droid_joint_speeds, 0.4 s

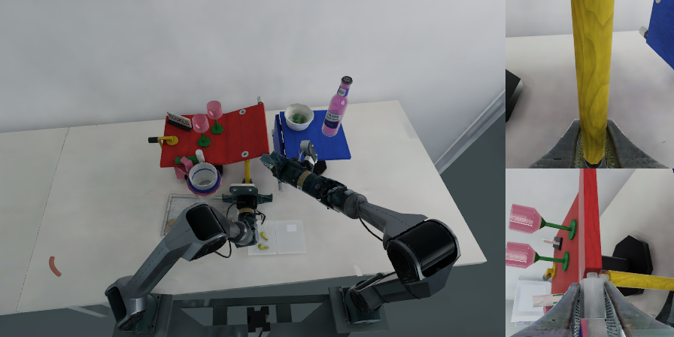R joints 24 88 -39 -40 -31 103, 357 -59 214, 69 65 -30, 1 -42 -91, 18. L joints -54 140 -63 -64 -63 19, 388 -4 36, 97 -5 -25, -5 -100 1, 17. Camera -123 11 916, 54 -3 -84, -4 -100 1

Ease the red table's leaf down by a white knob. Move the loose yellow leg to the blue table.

[0.01, 0.00, 0.00, 0.02, 0.02, -0.02, 1.00, -0.07, -0.04, 0.06, -0.06, -0.03, -0.01, 1.00]
